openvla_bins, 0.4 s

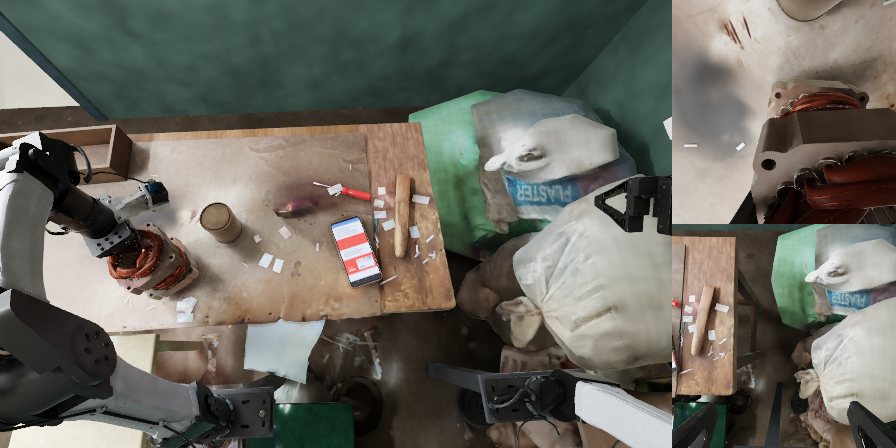R 416 -34 446, -5 -14 99, 100 -6 4, 95. L -392 33 622, 2 39 92, 62 72 -31, 31. Camera 727, 0 -35 -94

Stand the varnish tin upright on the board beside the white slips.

128 128 128 128 128 128 255 128 128 127 130 126 128 153
